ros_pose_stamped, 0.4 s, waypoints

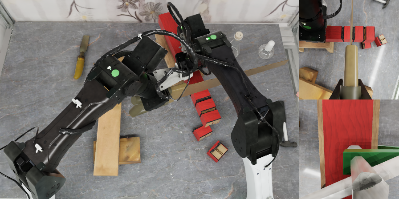R 487 -117 124, 31 11 -94, 33 -94 0, 50. L 320 -34 256, 20 -48 -85, -94 -35 -2, 24. Camera -1 -1 958, 40 1 -92, 1 -100 -1
right_pose: {position: {x: 0.4875, y: -0.1171, z: 0.1243}, orientation: {x: -0.971, y: -0.167, z: -0.167, w: 0.029}}
right_gripper: {position: 0.0499}
left_pose: {position: {x: 0.3204, y: -0.0342, z: 0.2562}, orientation: {x: 0.790, y: -0.551, z: 0.228, w: 0.145}}
left_gripper: {position: 0.0240}

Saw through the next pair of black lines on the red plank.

right_pose: {position: {x: 0.4875, y: -0.1179, z: 0.1166}, orientation: {x: -0.972, y: -0.166, z: -0.162, w: 0.028}}
right_gripper: {position: 0.0086}
left_pose: {position: {x: 0.3177, y: -0.0369, z: 0.2368}, orientation: {x: 0.795, y: -0.557, z: 0.197, w: 0.139}}
left_gripper: {position: 0.0000}
